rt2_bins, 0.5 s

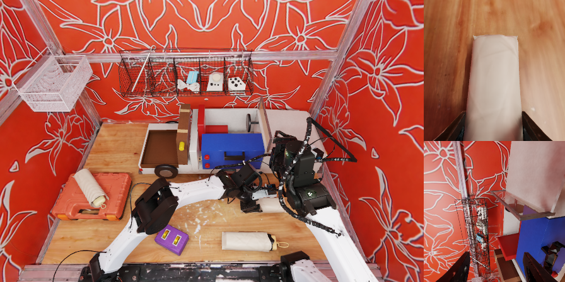R 334 -261 326, 96 1 -28, -28 0 -96, 61. L 255 -234 33, 0 -63 -78, -100 1 -1, 57. Camera -127 -54 874, 65 1 -76, 0 -100 -1

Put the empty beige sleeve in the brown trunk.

0 123 138 120 108 130 154 14 129 135 165 128 133 137 209
